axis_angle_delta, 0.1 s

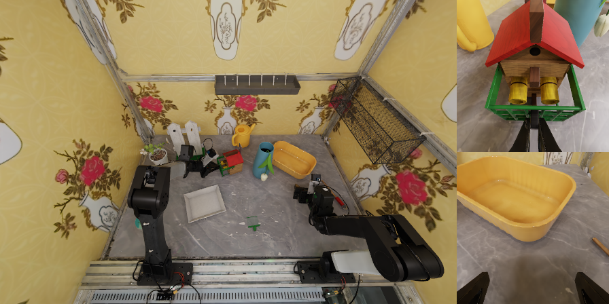R 337 -317 53, 87 -12 -48, -13 -99 2, 88. L 457 125 63, 31 -81 -51, -93 -36 1, 7. Camera -59 61 802, 64 0 -77, -1 -100 -1

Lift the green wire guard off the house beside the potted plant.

right position: 0.0 0.0 0.0; gripper: 8.8
left position: 0.1 0.1 0.4; rotation: -0.55 -0.82 0.18 1.0; gripper: 0.0
